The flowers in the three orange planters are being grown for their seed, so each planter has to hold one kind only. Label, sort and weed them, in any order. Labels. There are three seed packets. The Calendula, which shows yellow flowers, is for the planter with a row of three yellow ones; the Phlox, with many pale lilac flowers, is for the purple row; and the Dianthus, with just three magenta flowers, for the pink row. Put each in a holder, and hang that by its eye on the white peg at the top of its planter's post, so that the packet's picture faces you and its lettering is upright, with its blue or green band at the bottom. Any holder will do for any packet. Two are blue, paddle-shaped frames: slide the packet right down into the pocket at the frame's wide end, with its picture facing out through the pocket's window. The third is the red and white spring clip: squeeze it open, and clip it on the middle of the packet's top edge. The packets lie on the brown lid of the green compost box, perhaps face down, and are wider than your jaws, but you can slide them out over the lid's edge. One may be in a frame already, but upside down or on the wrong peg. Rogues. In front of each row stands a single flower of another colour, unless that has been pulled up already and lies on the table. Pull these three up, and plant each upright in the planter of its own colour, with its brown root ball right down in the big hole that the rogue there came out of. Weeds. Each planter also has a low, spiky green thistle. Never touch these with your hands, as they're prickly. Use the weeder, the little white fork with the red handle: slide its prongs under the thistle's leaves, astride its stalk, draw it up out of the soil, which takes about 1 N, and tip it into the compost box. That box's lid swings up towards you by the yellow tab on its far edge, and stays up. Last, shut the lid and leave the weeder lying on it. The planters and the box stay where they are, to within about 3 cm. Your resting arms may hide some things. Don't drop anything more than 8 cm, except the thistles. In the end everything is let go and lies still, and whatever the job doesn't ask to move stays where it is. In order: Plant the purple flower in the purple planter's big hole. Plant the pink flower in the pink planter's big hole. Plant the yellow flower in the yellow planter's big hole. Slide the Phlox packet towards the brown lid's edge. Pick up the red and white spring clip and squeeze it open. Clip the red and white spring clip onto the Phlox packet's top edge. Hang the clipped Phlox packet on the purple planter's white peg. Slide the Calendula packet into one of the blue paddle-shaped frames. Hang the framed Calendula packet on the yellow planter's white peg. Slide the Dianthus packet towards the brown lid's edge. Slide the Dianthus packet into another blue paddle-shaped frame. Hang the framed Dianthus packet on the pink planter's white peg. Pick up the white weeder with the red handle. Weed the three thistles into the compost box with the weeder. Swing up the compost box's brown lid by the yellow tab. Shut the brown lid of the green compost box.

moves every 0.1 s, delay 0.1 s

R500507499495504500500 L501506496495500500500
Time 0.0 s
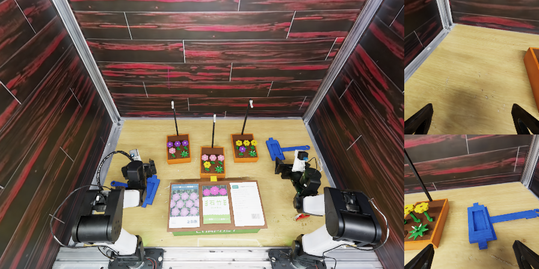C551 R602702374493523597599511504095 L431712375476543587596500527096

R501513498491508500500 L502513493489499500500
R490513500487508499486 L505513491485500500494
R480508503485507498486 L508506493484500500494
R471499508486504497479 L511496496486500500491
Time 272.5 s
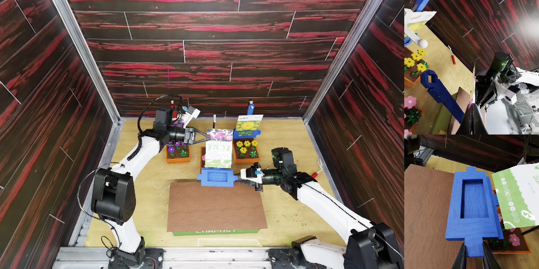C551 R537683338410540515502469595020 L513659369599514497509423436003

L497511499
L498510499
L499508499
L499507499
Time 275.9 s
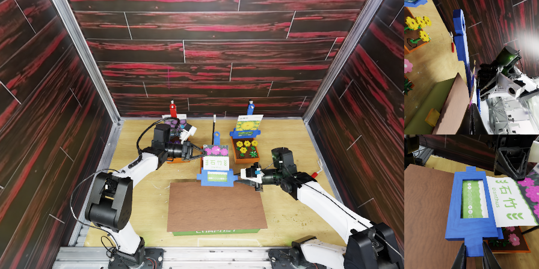C551 R537683338410540515502469595020 L510673360599513498511409461003

L502504492497500500498
L502504492497500500498
L502503495
L503501498
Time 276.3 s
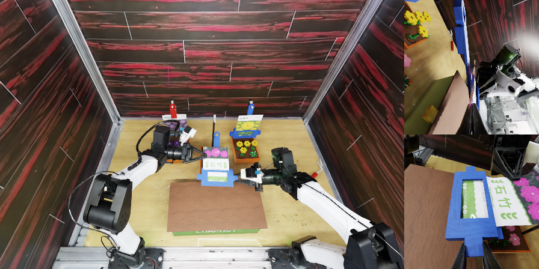C551 R537683338410540515502469595020 L510674358599513498511408463003

L503501498
L503501498
L503502498
L502502498
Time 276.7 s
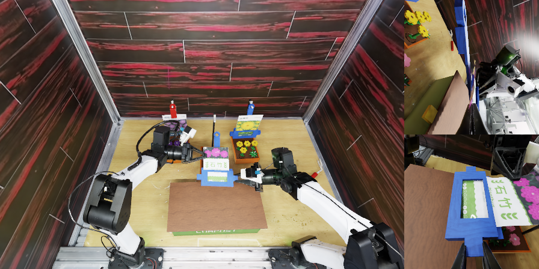C551 R537683338410540515502469595020 L510674358599513498511407464003

L502502498
L501502498
L501501498
L501501498
L501501498
L500501498
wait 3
L500501499499500500515
L500501499499500500515
L500501500499500500512
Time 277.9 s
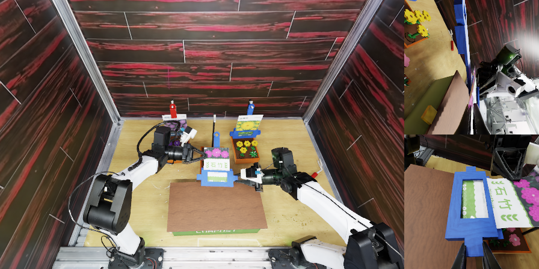C551 R537682339409540515502468595020 L511675357599513497511407465016

R501502499 L498497503
R501502498 L498496504
R501502498 L498496504
R501502498 L498497503
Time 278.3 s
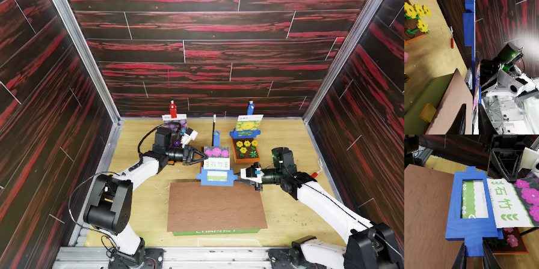C551 R537682339409540516502468595020 L511675357599513496511407466017

R501502498 L498497501501501500500
R501502498 L490498496500503499500
R500502498 L482500492500504499500
R500502498 L474498492500503499500
L470495493
R505505496503500495490 L474493497502501500500
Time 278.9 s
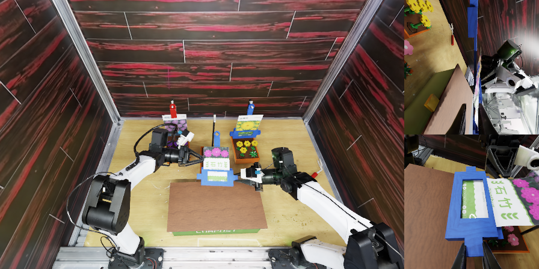C551 R537683339410540516502468595020 L506676356599513495511406468017

R510509493507500491490 L478493499
R516509487512499486490 L481498499500499504505
R520508483516499483490 L481503500498497508505
R523507481517499481490 L483505505495492513507
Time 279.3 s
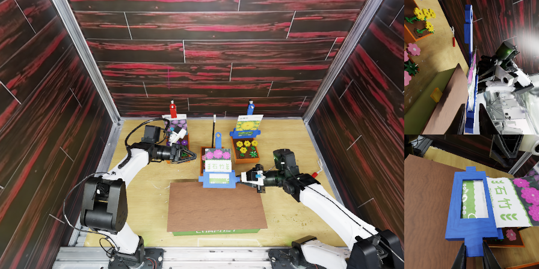C551 R539683337413545519500461592020 L499672357599515497513408464020

R525508480516499479490 L484504511494487518505
R525507484514501477490 L487496514495483520507
R525505488513503476490 L488485515497481521505
R519496503515506478490 L491476512498480522510
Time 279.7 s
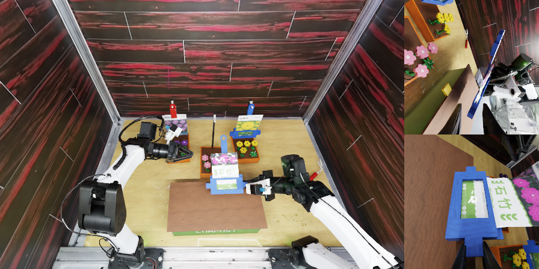C551 R547682331423556529493446584020 L495671359595530506530410469028

R513489515518507481490 L494474509497480522508
R505485527520507483490 L500473506497480523511
R500483533522507485490 L503472504497481524508
R491483532522504486490 L504471504499481524510
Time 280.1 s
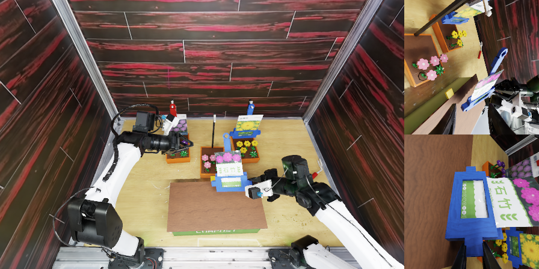C551 R550679335437564544485434574020 L496657362584549525554420473043

R485483531521502486490 L502470505501481525507
R488486524516501490490 L497487504499485519500
R491486523515502492490 L497492507499486521500
R493487521514502493490 L498497509497486523500
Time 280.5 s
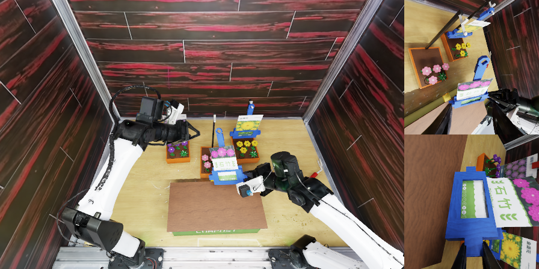C551 R546677339444565551477428566020 L499644361573558537568431474050

R493487518512502495490 L505490513501486523500
R493488515510501496490 L507487514504487522500
R495489512508501498490 L508498516504490516500
R495489510507500499490 L510508519502493512500
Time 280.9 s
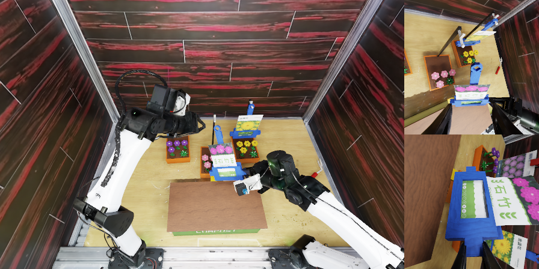C551 R545676343449565557473426561020 L504634364558565549581446476050

R495490508506500500490 L512516519501495508500
R495491508506499501490 L514513518501497506500
R494491507505499501490 L513508516503498504500
R495492506505499501490 L511505515503498502500
